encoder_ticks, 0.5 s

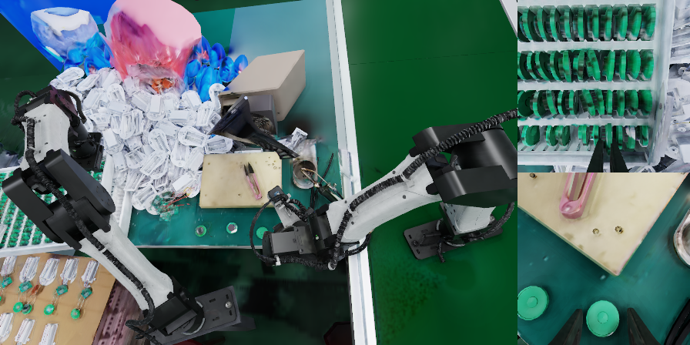R joints 83 105 54 -21 36 60, 140 32 15, 61 18 -77, 30 -95 1, 41. L joints 16 124 110 -69 -14 -61, 420 469 98, 5 27 -96, 98 -22 -1, 7. Camera -105 58 755, 48 1 -88, -27 -95 -15
2998,3246,2665,1811,2458,2729,41,2226,3455,3298,1262,1887,1356,7

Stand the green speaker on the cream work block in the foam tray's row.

2999,3245,2670,1811,2458,2727,42,2225,3462,3304,1257,1885,1356,4
